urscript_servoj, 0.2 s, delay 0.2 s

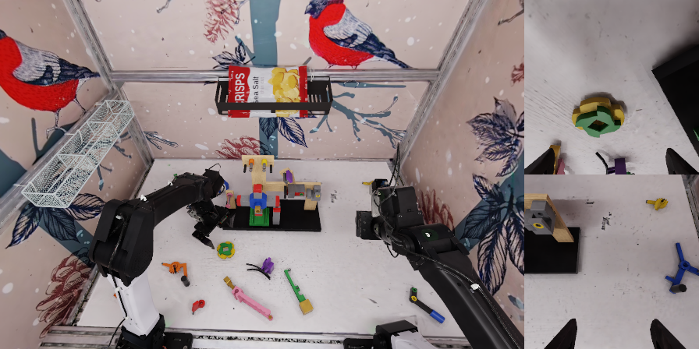R joints 12 55 56 -49 9 9, 275 -276 214, 68 -2 -74, -2 -100 1, 59. L joints -18 106 78 -62 14 -74, 309 160 65, -8 -23 -97, 83 -55 6, 89. Camera -120 -6 802, 70 4 -72, 3 -100 -2
servoj([0.2083, 0.9671, 0.9857, -0.8525, 0.1641, 0.1491]) # right
rq_move(93) # right
servoj([-0.3125, 1.8562, 1.3660, -1.0754, 0.2437, -1.2921]) # left
rq_move(8) # left

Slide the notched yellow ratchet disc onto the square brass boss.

servoj([0.1396, 0.9409, 1.0359, -1.0208, 0.0947, 0.1005]) # right
rq_move(90) # right
servoj([-0.3165, 1.8751, 1.3527, -1.1135, 0.2491, -1.2961]) # left
rq_move(6) # left
